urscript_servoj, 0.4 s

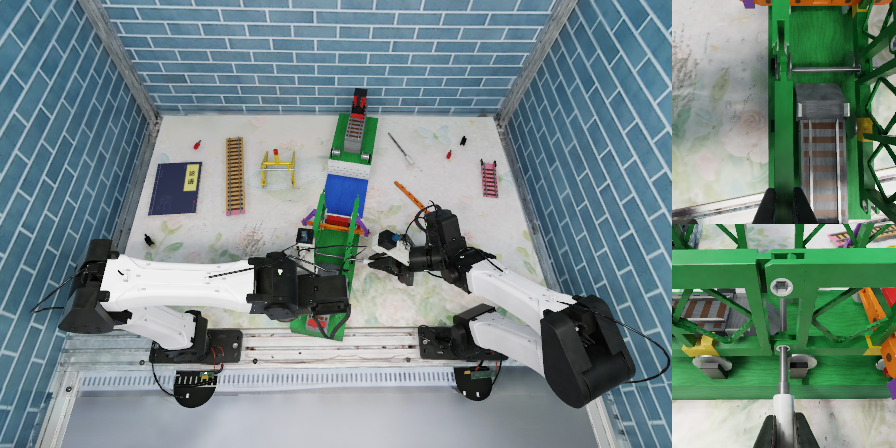R joints 22 59 17 -5 -46 -38, 174 -101 98, 15 85 -50, 98 -19 -1, 12. L joints -86 80 65 -68 -29 -74, 97 62 168, 50 -8 -86, -18 -98 -2, 11. Camera -171 13 890, 49 -3 -87, -1 -100 2
servoj([0.3885, 1.0297, 0.2994, -0.0841, -0.8104, -0.6557]) # right
rq_move(221) # right
servoj([-1.5055, 1.3893, 1.1288, -1.1893, -0.5127, -1.2862]) # left
rq_move(224) # left

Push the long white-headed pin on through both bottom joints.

rq_move(255) # right
servoj([-1.4706, 1.3820, 1.1211, -1.1561, -0.5076, -1.2489]) # left
rq_move(255) # left
